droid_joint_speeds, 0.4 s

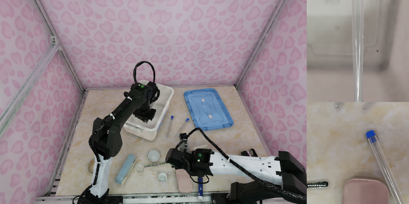R joints 69 79 51 -45 29 59, 180 -76 113, 55 7 -83, 10 -100 -2, 75. L joints -29 124 120 -84 0 -7, 369 95 140, 2 -1 -100, -38 -92 0, 11. Camera -112 52 885, 63 0 -77, -2 -100 -2

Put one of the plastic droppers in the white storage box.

[0.34, 0.34, 0.42, -0.30, -0.15, 0.37, 0.22, 0.09, 0.15, -0.22, 0.27, 0.00, 0.11, 1.00]
